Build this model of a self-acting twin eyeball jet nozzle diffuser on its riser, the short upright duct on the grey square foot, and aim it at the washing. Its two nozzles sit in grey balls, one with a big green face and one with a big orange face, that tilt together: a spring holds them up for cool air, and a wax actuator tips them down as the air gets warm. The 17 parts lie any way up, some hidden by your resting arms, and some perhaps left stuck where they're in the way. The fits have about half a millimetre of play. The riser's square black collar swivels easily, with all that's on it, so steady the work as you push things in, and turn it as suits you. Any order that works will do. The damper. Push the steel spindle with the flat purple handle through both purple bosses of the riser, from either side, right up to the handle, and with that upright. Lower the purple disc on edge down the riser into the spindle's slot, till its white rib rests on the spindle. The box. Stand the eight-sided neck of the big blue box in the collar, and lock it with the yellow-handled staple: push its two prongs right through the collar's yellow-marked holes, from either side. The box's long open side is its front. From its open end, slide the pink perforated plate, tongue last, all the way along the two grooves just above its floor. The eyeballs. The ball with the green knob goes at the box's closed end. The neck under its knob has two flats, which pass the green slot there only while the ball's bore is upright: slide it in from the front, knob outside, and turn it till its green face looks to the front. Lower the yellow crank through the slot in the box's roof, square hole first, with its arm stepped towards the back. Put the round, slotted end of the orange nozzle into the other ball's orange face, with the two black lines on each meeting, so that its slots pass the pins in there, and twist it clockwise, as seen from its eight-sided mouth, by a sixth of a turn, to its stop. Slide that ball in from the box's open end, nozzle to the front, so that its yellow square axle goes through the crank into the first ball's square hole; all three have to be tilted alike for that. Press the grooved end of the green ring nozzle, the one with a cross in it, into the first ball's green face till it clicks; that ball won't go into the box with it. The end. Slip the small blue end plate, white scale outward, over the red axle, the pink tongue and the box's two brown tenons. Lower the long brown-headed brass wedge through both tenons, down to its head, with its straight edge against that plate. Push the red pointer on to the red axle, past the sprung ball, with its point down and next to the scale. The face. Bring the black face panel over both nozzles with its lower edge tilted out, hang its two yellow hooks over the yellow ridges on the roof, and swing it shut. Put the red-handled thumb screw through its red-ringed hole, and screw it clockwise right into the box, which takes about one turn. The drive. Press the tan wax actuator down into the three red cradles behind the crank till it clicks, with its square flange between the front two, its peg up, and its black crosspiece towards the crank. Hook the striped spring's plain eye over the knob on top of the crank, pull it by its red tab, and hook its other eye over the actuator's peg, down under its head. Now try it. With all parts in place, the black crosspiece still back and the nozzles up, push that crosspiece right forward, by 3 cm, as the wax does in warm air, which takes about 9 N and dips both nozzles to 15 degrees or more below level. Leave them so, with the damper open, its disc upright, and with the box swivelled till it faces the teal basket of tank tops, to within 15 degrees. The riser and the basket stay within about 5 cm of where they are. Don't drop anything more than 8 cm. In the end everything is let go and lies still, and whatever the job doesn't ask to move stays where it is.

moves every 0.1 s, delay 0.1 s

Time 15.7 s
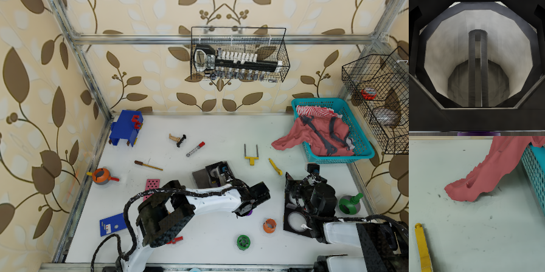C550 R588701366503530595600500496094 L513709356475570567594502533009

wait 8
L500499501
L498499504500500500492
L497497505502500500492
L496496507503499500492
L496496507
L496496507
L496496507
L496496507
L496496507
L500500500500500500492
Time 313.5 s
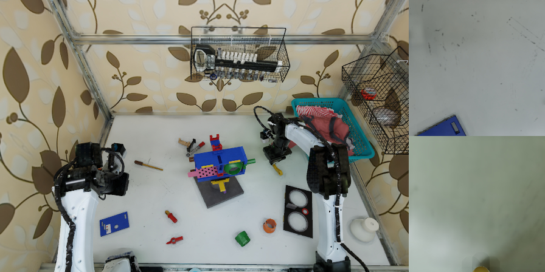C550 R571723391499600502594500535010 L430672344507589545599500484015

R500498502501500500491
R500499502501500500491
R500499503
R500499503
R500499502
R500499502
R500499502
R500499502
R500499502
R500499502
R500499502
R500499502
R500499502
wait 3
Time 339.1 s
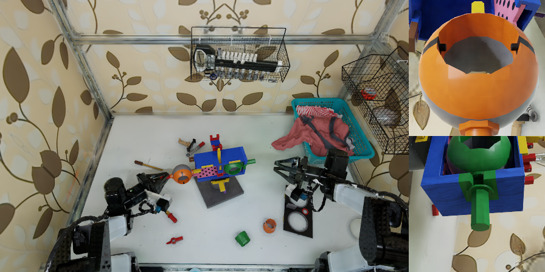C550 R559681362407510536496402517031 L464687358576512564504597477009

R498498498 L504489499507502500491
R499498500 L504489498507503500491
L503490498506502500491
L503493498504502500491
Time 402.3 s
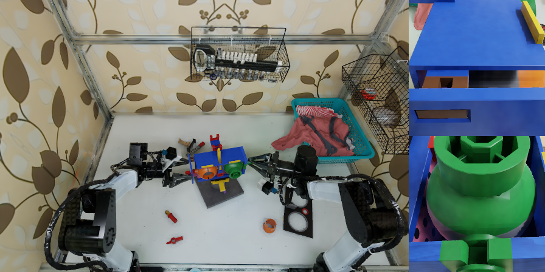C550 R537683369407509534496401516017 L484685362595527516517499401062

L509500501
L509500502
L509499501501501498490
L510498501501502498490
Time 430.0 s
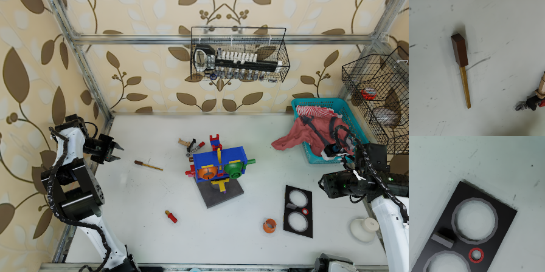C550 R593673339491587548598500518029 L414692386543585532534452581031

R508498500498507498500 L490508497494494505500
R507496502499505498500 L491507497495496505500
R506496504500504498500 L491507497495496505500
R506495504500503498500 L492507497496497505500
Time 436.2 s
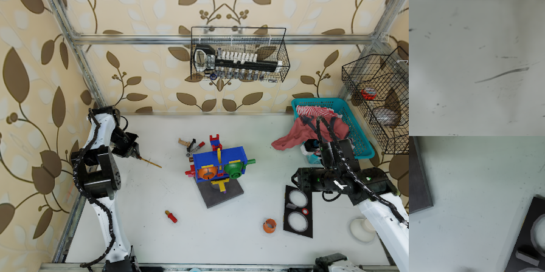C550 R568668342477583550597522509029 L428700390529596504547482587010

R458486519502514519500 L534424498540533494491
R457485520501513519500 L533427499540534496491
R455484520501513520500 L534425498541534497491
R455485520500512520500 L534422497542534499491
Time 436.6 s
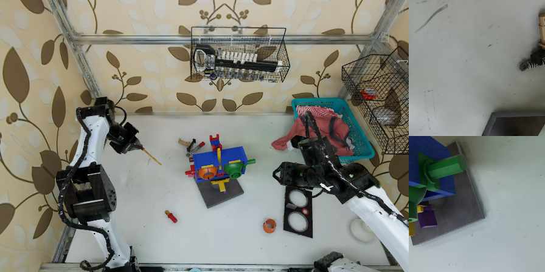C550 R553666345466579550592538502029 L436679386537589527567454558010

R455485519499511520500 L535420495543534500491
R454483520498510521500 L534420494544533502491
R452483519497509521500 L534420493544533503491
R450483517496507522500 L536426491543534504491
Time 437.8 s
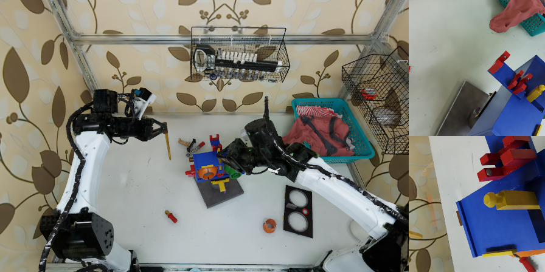C550 R508658357433563540560577478029 L468642376576551540562460433010

R474489505494501512500 L549472472544541492491
R484491504497501508500 L539480476539533491491
R490493503499501505500 L530487480533526491491
R493495502500501503500 L518487486526518491491
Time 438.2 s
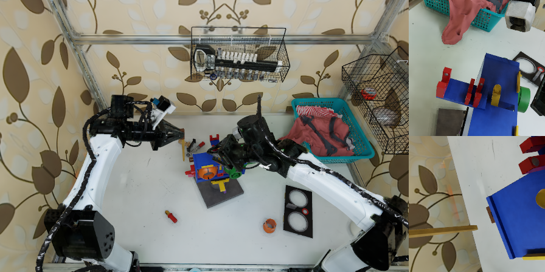C550 R501656358428559536552581473029 L481644369589539524533481408010

R494496502 L513483490522514492491
R494497502 L509478492518510493491
R495498502 L507476492515508494491
R496499503 L506477492513507494491
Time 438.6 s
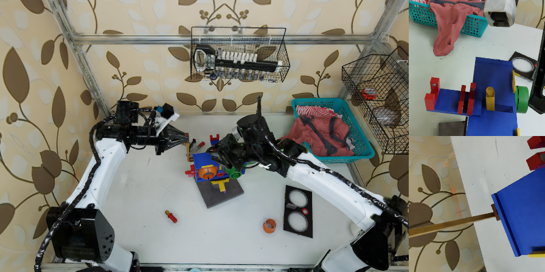C550 R501656358427558536551581473029 L484646368592535520525490404010

R498499503 L506476492512507494491
R499499502 L506476492512507494491
L506476492511507494491
L506478492510506494491
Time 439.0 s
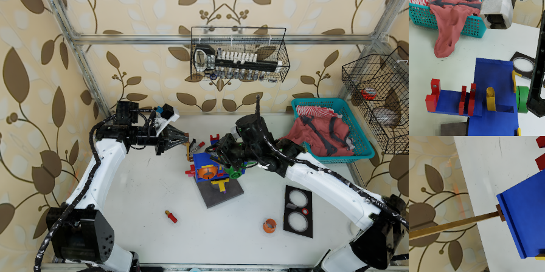C550 R500655358426557536550582473029 L484646368592534520524493403010

L506480493508506495491
L505485494505505496491
L501496498
L497501502
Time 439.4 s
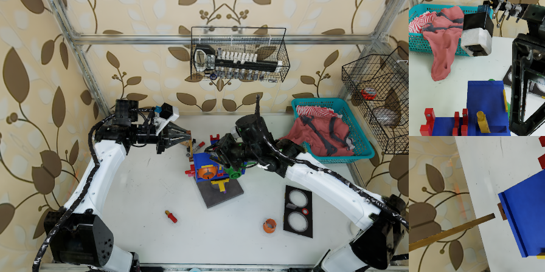C550 R499655358426557537550582473029 L486640366595526516517502401010

L497504503497497502491
L497504503497497502491
L498506502497498502491
L498506502497498502491
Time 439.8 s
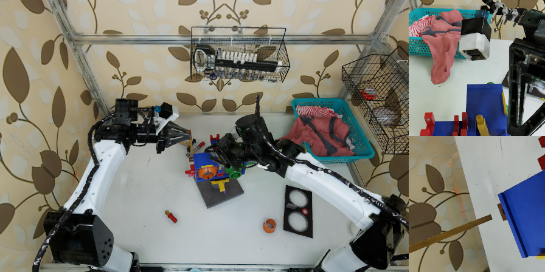C550 R500655358426557537550582473029 L486639366595526516516502401010

L498505503497498502491
L498504503498498501491
L498504503
L499504503
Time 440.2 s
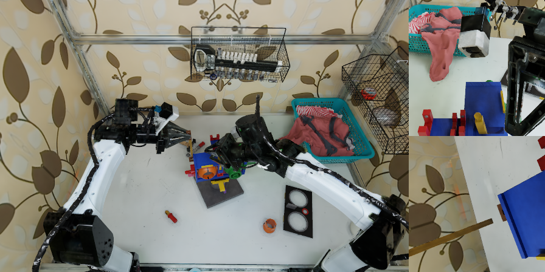C550 R500655358426557537550582473029 L486639365595527516517501401010

L499504503
L499503502
L499503502
L500503502
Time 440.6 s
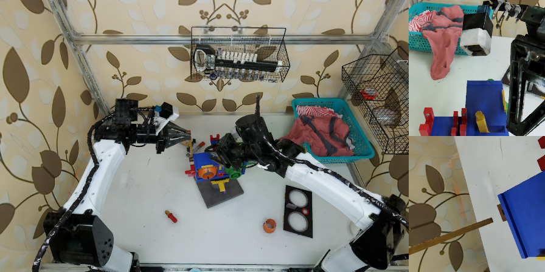C550 R500655358426557537550582473029 L486639366595527517518500402009

L500503501
L500503501
L500502500
hold
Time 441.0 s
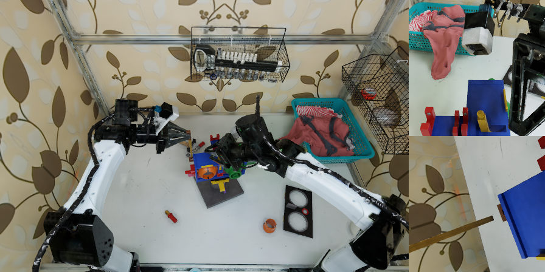C550 R500655358426557537550582473029 L486640366595527517518500402009

hold
L499504501
L498506502
L497508502500500499491
L497508502501500498491
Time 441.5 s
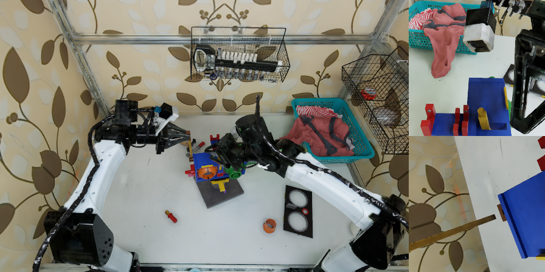C550 R500655358426557537550582473029 L485641366595528518518499402009

L499505500
L500499499502502498491
L501496498
L501496497
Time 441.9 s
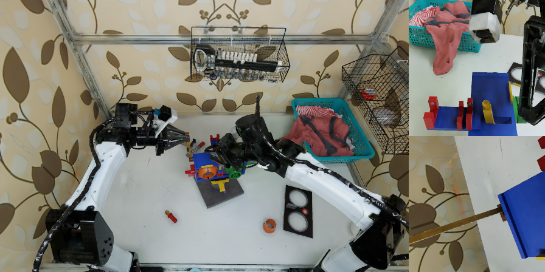C550 R500655358426557537550582473029 L485644367595527518519499402009

L501496497
L501496497
L501496497
L501496497
L501496497
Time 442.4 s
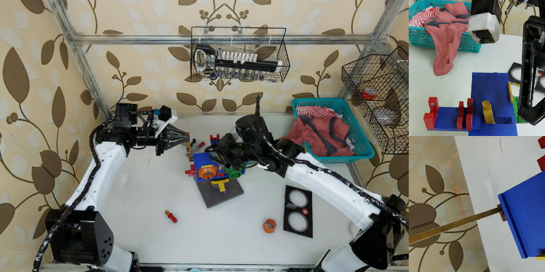C550 R500655358426557537550582473029 L485644367595527518519500402009

L501497498
L501497499
L500497500
L500497500
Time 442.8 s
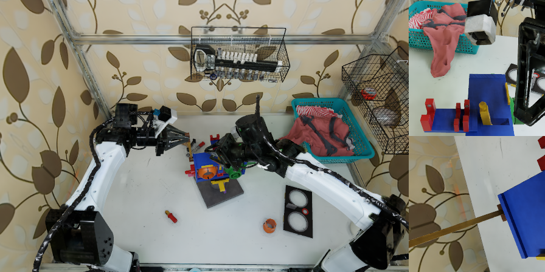C550 R500655358426557537550582473029 L485643367595526517518499402009

L500498500
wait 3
L502500499
L503500499500501499491
L503500499
L502500499
L502501499
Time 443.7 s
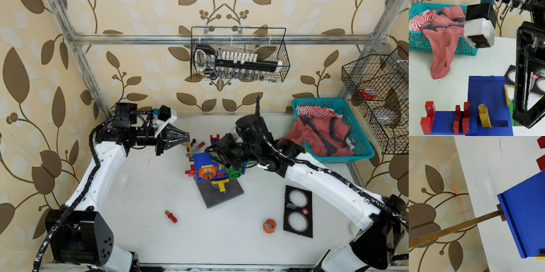C550 R500655358427557537550582473029 L485643367595525517517500401009

L502501499
L502501499
L501501500
L501502500
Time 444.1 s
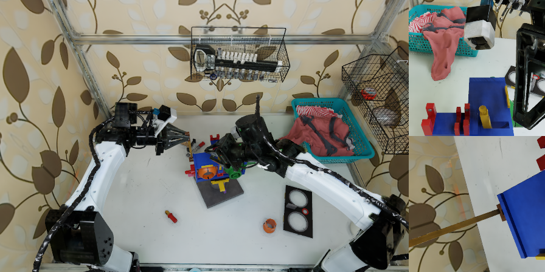C550 R500655358427557537550582473029 L485642367595525517517501401009

L501503499
L500503499
L500502499
hold
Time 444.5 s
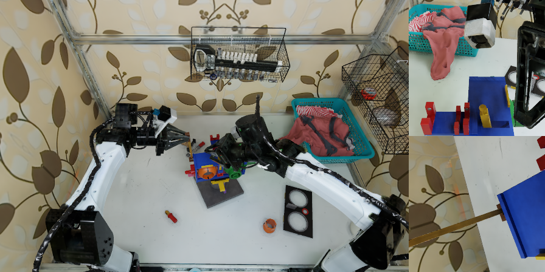C550 R500655358427557537550582473029 L485643367595525517517500401009

hold
L501501499
L501503498
L501504498
L500503498
L500501498
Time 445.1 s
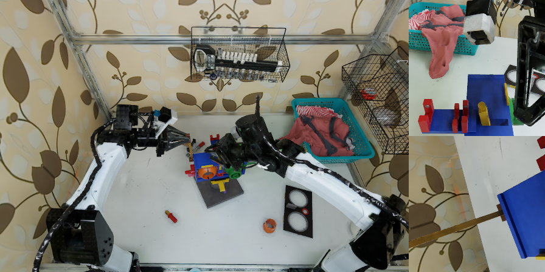C550 R500655358427557537550582473029 L485645367596525516517499401009

L500501498
L501502498
L501502498
L501502498
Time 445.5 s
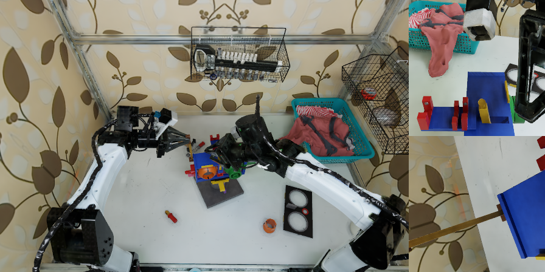C550 R500655358427557537550582473029 L485646367596525516517499401009

L501501498
hold
L501498498
L500497498
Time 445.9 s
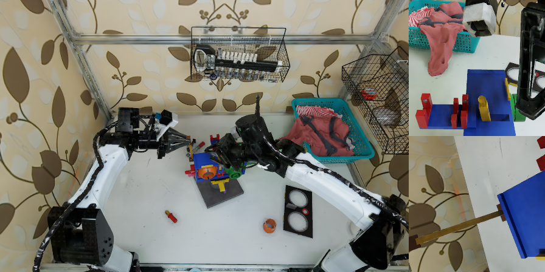C550 R500655358427557537550582473029 L485648367596525516517498401009

L500497498
L500497498
L500497498
L500497498
L500497499
L500498499
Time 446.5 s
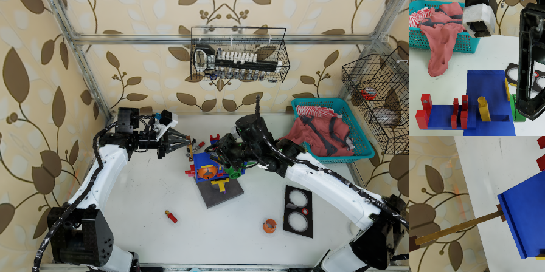C550 R500655358427557537550582473029 L485647367596525516517499401009

hold
hold
L501507500500500501508
L501515501
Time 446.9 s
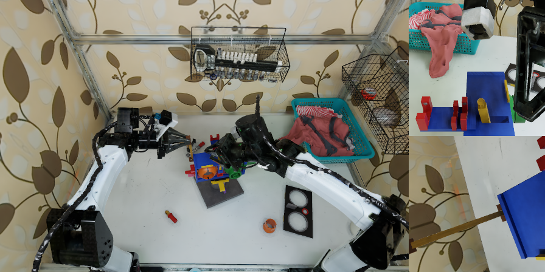C550 R500655358427557537550582473029 L485647366596524516517500401009

L501521501
L501525502
L501524502
L501523502
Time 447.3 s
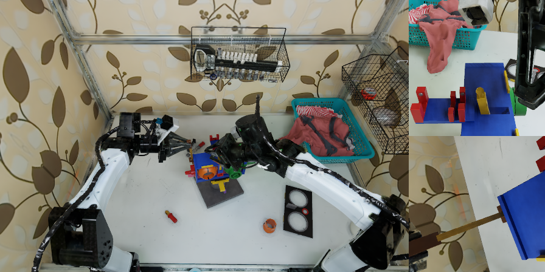C550 R500655358427557537550582473029 L486653366596525516517500401010

L501523503
L501524503500499499500
L501522503
L501521504
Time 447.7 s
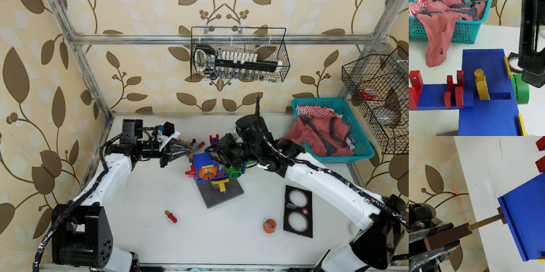C550 R500655358427557537550582473029 L486659365596525516517500401010

L501513504
L501510504
L501507504
L500506504
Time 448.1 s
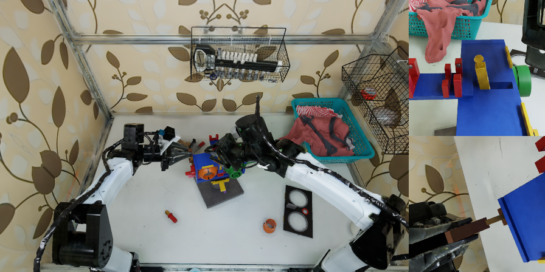C550 R500655358427557537550582473029 L486663365596524517517500402010

L500505504
L500505504
L500505504
L500505504
L500505504
L500505503
L500504503
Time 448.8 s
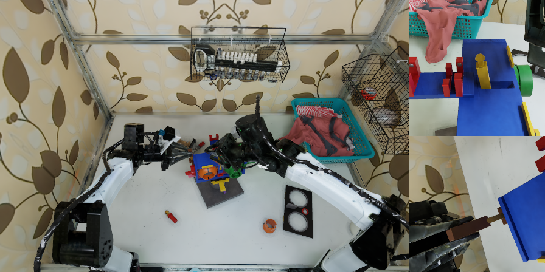C550 R500655358427557537550582473029 L486663366596524517517500402010

L500502502
hold
hold
hold
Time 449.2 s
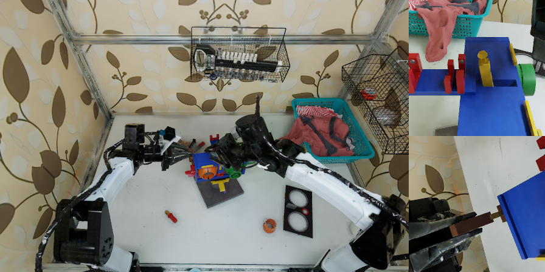C550 R500655358427557537550582473029 L486664366596524517517500402010

L500502500
L500504500
L500505500
L500506500
L500506500
L500506499500499500500
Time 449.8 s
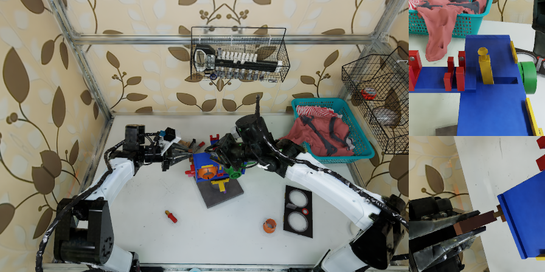C550 R500655358427557537550582473029 L486665366596524517517500401010

L499506499
L499506500
L499503500
L499502500
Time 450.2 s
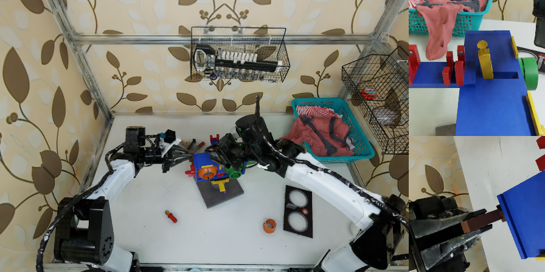C550 R500655358427557537550582473029 L486667366596523517517501402010

hold
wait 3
L500504500
L500507500
L500508500
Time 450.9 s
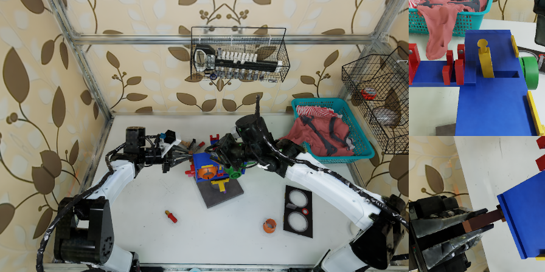C550 R500655358427557537550582473029 L486667366596523517518501402010

L500509500497499501500
L499510501496498502500
L499511501496498502500
L499511501496498502500
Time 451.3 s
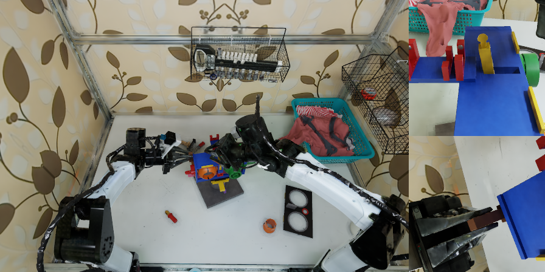C550 R500655358427557537550582473029 L486668366596523517518501402010

L499510501496498502500
L499510500496498502500
L499510500496498502500
L499510500496498502500
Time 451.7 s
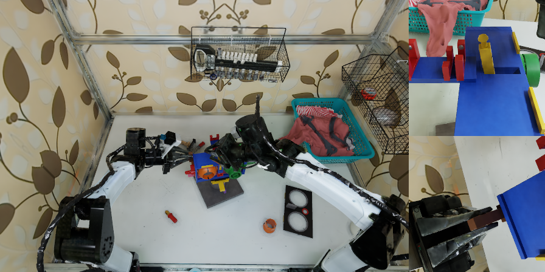C550 R500655358427557537550582473029 L486668366596523518518501402010

L499511500496498502500
L499510500496498502500
L500500500500500500500
hold
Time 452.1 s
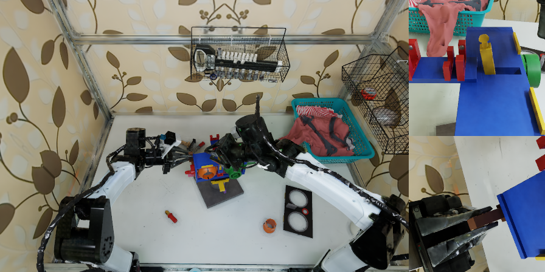C550 R500655358427557537550582473029 L486668366596523518518501402010

hold
hold
L500500500500500500514
L500500500500500500512
L500500500500500500507
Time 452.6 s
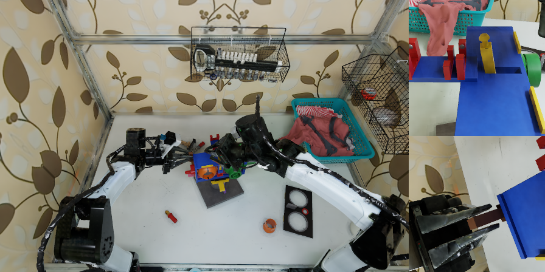C550 R500655358427557537550582473029 L486669366596523518518500402018

L500498500
L500497500
L500497500
L500497500
L500497500
L500497500
L500497500
L500497500
L500497500
L500497500
L500497500
L500497500
L500497500
L501497500
L501497500
L500497500
L500498500
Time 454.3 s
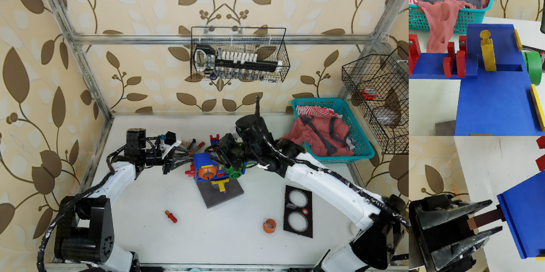C550 R500655358427557537550582473029 L486669366596523518519500402022

hold
hold
hold
R517503497504501495500 L488496497500501500537
R535506494509502489500 L475493494500501500537
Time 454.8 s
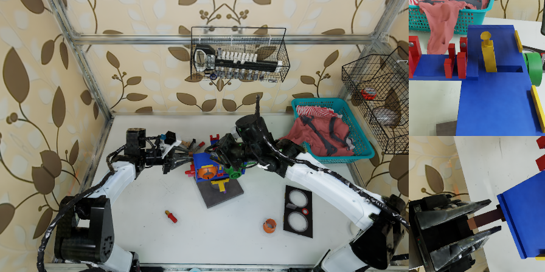C550 R500656358427557537550582473029 L486669366596523518518500402030

R551508491512502484500 L471474493500501500520
R557503491515502482500 L473459491
R560504494515502480500 L493447483493503502500
R559509494514501478500 L508444477486503504500
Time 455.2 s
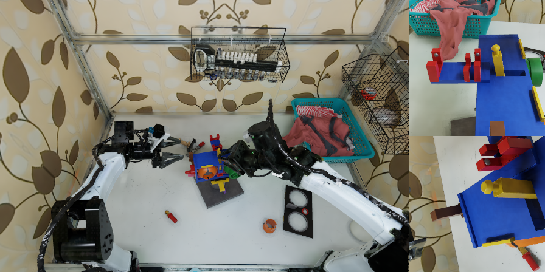C550 R513658354434562543560577481029 L478658368595523520519504402058

R559514493511500477500 L525474467473502510500
R559515492510500476500 L536504460463501516500
R560515491508499476500 L542533458456497524500
R559514490507498475500 L540543461455493529500
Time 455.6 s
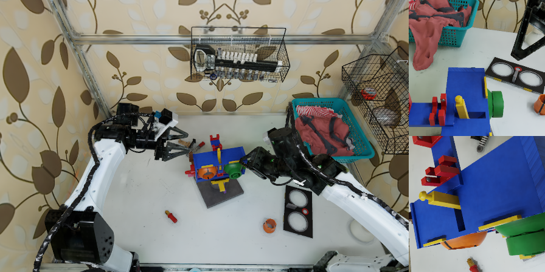C550 R530660352447568551574566489029 L487645360594532508513489401058

R560515489506497475500 L540545465459488534500
R559516488504497475500 L539546469463485537500
R559516487503496476500 L541550471468481540500
R558515486501495476500 L542552473472478543500
